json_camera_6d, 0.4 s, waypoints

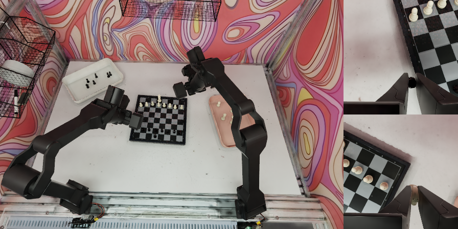R 90 -103 898, -15 19 97, 93 -31 20, 5. L -195 6 875, 16 2 99, 94 30 -16, 5. Camera 848, 2 -51 -86
{"right": {"position": [0.090, -0.103, 0.898], "rotation": [-0.343, -0.930, 0.130, 0.928, -0.313, 0.202], "gripper": 0.005}, "left": {"position": [-0.195, 0.006, 0.875], "rotation": [0.303, -0.952, -0.036, 0.939, 0.304, -0.161], "gripper": 0.005}}

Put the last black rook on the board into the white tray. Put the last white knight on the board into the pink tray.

{"right": {"position": [0.209, -0.060, 0.932], "rotation": [-0.137, -0.977, 0.164, 0.988, -0.124, 0.091], "gripper": 0.000}, "left": {"position": [-0.265, -0.080, 0.926], "rotation": [0.063, -0.998, -0.014, 0.998, 0.063, -0.013], "gripper": 0.000}}
